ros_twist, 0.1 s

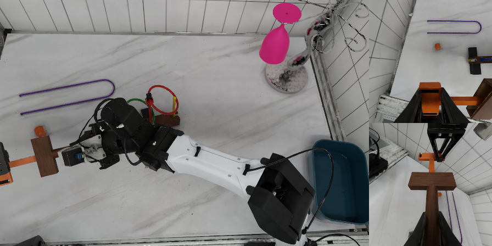R 245 215 185, 3 89 -45, 84 22 49, 20. L 219 381 203, 46 12 -88, 26 -96 0, 30. Camera 0 11 849, 42 -7 -90, -3 -100 6

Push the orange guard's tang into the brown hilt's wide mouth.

right_twist: {linear: {x: 0.000, y: 0.000, z: 0.000}, angular: {x: 0.00, y: 0.00, z: 0.00}}
right_gripper: {position: 0.008}
left_twist: {linear: {x: 0.002, y: -0.009, z: 0.000}, angular: {x: 0.00, y: 0.00, z: -0.05}}
left_gripper: {position: 0.018}
